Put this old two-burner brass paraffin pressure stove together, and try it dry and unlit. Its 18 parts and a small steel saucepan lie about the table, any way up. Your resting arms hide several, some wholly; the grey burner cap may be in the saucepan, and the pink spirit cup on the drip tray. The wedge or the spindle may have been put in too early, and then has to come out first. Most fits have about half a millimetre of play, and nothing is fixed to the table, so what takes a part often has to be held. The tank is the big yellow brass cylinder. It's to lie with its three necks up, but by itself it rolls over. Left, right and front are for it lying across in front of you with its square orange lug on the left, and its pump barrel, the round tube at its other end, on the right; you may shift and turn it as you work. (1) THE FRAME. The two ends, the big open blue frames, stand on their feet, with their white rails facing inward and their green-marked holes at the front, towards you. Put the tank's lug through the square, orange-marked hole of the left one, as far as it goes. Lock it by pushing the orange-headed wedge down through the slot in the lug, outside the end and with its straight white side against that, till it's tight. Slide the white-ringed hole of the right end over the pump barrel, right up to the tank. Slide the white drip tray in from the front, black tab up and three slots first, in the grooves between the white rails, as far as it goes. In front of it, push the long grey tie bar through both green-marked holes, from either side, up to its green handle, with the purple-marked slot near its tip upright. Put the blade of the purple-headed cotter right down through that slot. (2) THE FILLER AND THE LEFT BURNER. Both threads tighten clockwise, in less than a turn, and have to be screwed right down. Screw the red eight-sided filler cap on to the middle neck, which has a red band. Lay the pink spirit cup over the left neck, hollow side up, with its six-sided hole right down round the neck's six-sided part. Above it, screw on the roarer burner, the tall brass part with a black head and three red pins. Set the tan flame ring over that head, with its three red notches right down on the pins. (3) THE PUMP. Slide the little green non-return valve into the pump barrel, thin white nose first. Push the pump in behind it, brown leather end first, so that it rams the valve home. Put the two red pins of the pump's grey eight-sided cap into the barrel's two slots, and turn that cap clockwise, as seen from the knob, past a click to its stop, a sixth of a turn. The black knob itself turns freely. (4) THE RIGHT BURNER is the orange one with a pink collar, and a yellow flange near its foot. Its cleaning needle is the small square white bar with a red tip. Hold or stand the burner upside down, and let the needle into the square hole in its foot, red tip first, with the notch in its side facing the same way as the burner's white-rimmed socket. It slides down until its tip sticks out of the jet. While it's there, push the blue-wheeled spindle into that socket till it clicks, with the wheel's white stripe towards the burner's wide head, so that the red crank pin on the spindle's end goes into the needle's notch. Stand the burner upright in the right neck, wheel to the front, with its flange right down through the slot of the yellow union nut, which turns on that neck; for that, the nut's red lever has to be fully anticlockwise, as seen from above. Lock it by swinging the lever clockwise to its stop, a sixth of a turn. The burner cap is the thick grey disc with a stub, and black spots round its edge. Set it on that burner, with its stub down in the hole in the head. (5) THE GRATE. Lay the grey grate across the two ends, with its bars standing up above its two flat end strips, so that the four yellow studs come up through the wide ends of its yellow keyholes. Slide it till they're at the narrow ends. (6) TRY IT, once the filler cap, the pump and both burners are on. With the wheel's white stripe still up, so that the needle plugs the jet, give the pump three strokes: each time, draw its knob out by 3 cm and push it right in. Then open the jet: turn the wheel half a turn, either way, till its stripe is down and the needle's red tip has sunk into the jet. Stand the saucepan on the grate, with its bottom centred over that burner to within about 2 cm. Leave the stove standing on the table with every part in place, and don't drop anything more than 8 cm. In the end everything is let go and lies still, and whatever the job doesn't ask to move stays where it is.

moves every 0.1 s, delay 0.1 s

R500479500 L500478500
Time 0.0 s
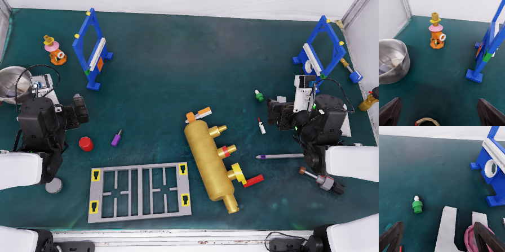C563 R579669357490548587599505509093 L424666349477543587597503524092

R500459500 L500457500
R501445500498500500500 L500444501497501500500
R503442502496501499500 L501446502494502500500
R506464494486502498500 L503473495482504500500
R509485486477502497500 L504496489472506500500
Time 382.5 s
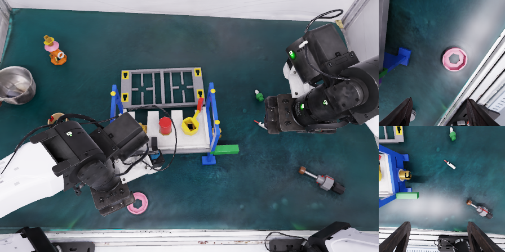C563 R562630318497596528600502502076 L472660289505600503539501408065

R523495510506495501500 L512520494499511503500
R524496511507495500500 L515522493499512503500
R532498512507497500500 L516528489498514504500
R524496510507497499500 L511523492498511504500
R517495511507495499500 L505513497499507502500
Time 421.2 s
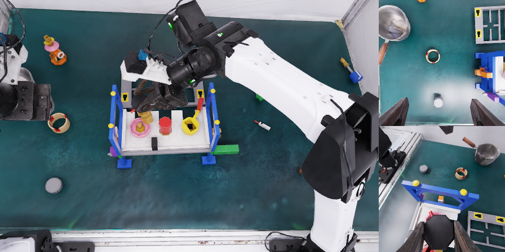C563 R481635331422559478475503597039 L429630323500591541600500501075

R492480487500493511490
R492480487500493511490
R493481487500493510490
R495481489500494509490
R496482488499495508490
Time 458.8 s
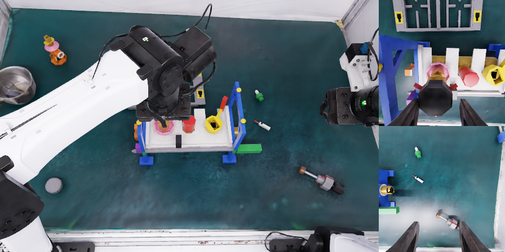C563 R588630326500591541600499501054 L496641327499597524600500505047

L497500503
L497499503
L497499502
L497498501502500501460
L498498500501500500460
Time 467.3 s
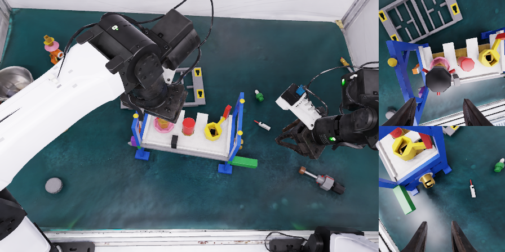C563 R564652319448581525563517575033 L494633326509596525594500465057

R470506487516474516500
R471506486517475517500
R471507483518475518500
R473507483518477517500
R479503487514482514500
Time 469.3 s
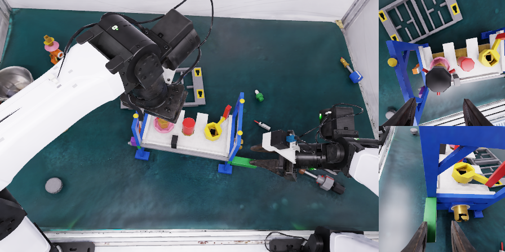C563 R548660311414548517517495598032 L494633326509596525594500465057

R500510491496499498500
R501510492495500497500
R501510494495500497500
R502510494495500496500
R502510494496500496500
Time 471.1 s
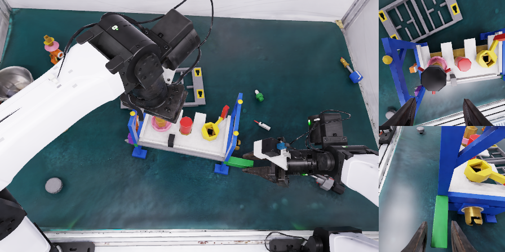C563 R544665306414550512513500599032 L494633326509596525594500465057

R492495512503502502500
R490491513504502504500
R490490512503502505500
R490489511503501505500
R492487511504501505500
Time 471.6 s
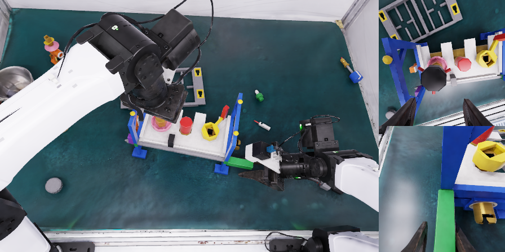C563 R543670306417555512515501599032 L494633326509596525594500465057

R494487510504501505500
R495486509503500505500
R495486508503500506500
R495485508503500506500
R495485508504500506493
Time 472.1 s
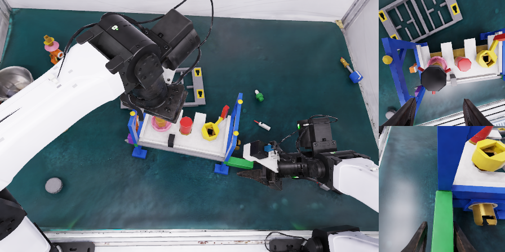C563 R542670307418555513516501599032 L494633326509596525594500465057

R495485507504499506493
R495486505503499505500
R497488504503499504500
R498491504502499502500
R499495503
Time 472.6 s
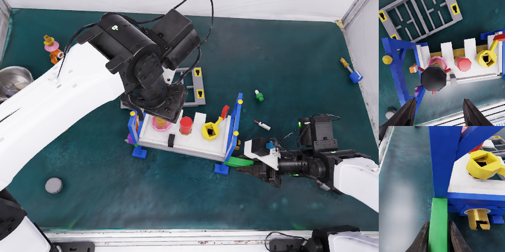C563 R541668308415551514516500599026 L494633326509596525594500465057

R500499501501500500489
R501501499500500500489
R501501501501500500494
hold
hold
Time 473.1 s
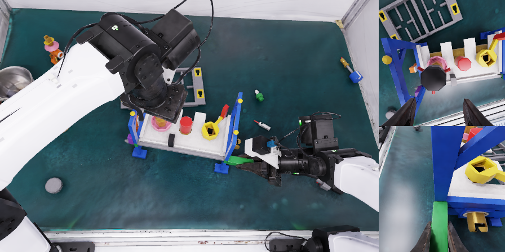C563 R541666309415550514516500599019 L494633326509596525594500465057

hold
R500501500500500499481
hold
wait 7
R497501504500497500490
R492501507500493500490
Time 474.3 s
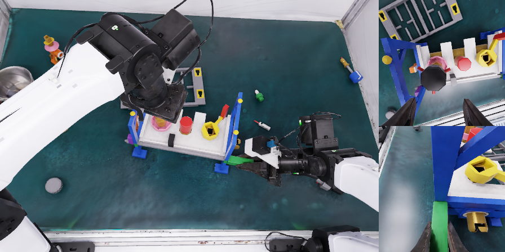C563 R541666309415550514515500599019 L494633326509596525594500465057

R489500511500490500490
R486500511500488500490
R485500508500487500490
R483501505500486500490
R483501502499486500490
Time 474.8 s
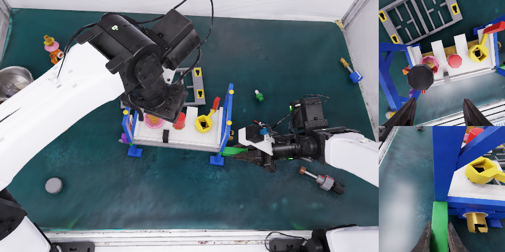C563 R538666316414551506506499600019 L494633326509596525594500465057

R484501499498487501490
R486501496498488501490
R490501491497491501490
R490501490497491501490
R489501490496491501490
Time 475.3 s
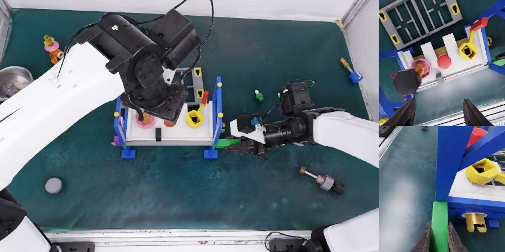C563 R534666320414552499496496600019 L494633326509596525594500465057

R487501491496490501490
R487500490496489502490
R489500489496491502490
R492500486496493502490
R493500485496494502490
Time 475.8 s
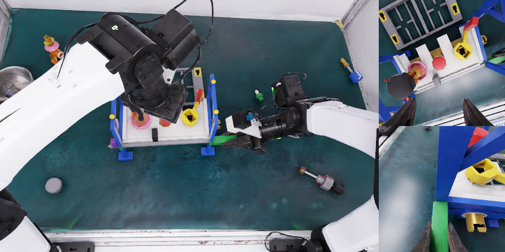C563 R532666323415552494490496599019 L494633326509596525594500465057

R493500484495494502490
R493500484495495502490
R493500484495495502490
R494500484495495502490
R496500486495496502490
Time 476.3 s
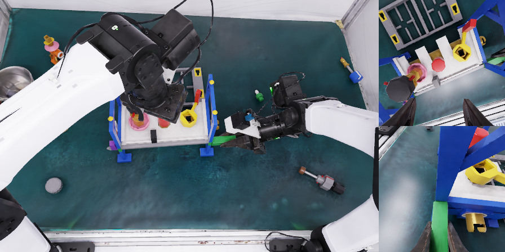C563 R531666322415552492488495599019 L494633326509596525594500465057

R498500489495498502490
R499500493496499501490
R500500496496500501490
R500500497497501501490
R500500497497501501490
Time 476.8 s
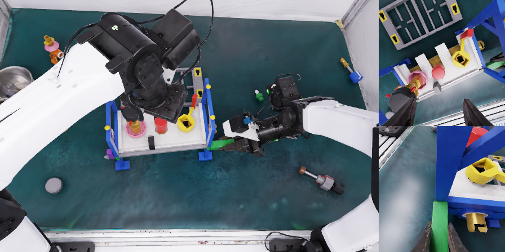C563 R530667319415552488485497599019 L494633326509596525594500465057

R500500498
R500500498
R500500498
R500500498
hold
hold
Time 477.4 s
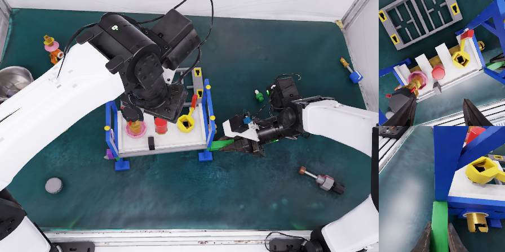C563 R530667319415551488485499599019 L494633326509596525594500465057

hold
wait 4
R500500501
R500500501500500500525
R500500501500500500525
R500501502501500499521
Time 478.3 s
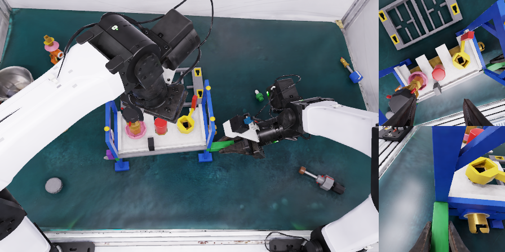C563 R530666317414549486485502599031 L494633326509596525594500465057

R503503508504501496500
R503504510505502496500
R503504510505502496500
R505499510505502496500
R506493509504501496500
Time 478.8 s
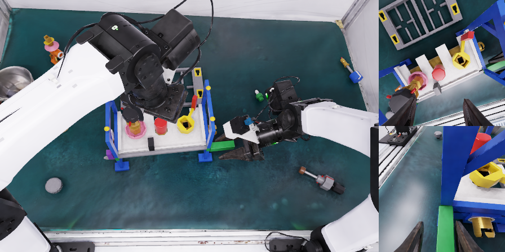C563 R529666317413548485484502599042 L494633326509596525594500465057

R509478507503501497500
R511465506502501498500
R510469504
R507479500
R504491497
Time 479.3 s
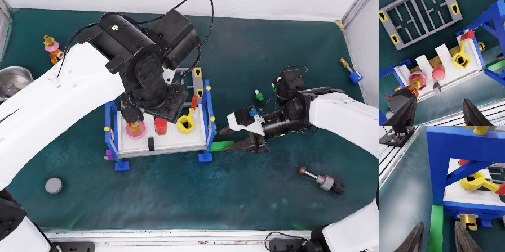C563 R531659319414550487485500599042 L494633326509596525594500465057

R503495498
R503495500
R503495501
R502495502
R501495503
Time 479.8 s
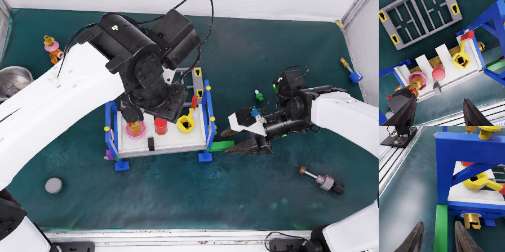C563 R532659318415550486485502599042 L494633326509596525594500465057

R500496502
hold
hold
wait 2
L486495501499500501508
L473489502499500501508
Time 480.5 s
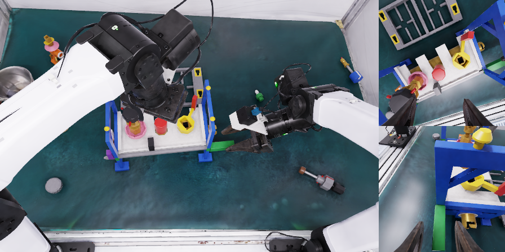C563 R532657319415551487485500599042 L494633326509596525594501465058

L461484501499501502500
L466486501
L465492498498503503500
L463498497496504505500
L456500498495503505500
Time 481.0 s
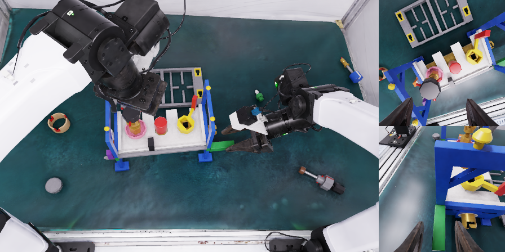C563 R532657319415551487485500599042 L482627327508596526594501466064

L465499498496503504500
L466503497496504504500
L465508497495505504500
L457512499493504505500
L467509500495503504500
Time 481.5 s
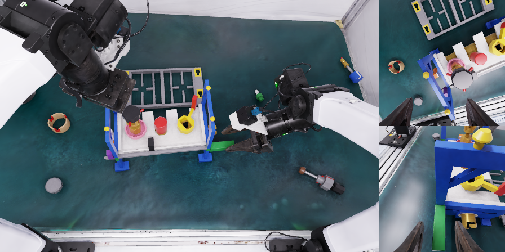C563 R532657319415551487485500599042 L466627328503597522594505466064

L470513501494504503500
L470519502494505503500
L464524505493504503500
L473519506495504502500
L477521510496505501500
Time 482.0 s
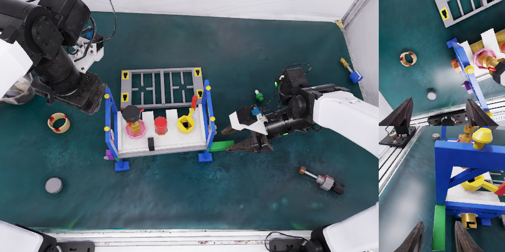C563 R532657319415551487485500599042 L451633328498599514594506465064

L479526512496505500500
L473534514494504500500
L480530513495504500500
L482533514495504500500
L482536514495504499500
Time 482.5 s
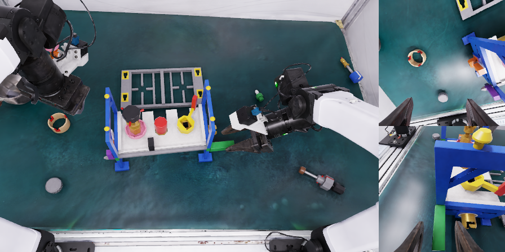C563 R532657319415551487485500599042 L441641331497599510593506463064

L477540515494503499500
L482534513495503499500
L484535513496504498500
L484537513496504498500
L480541513496503497500
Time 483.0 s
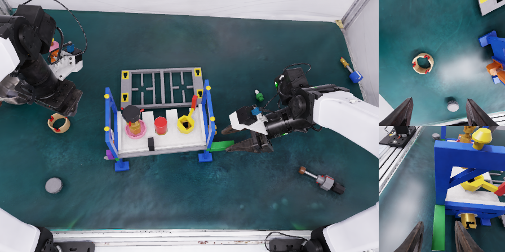C563 R532657319415551487485500599042 L433652335497600506592505462064

L483537510496502498500
L487533509497503498500
L490529508498503498500
L491528507497502497500
L491527504496502497500
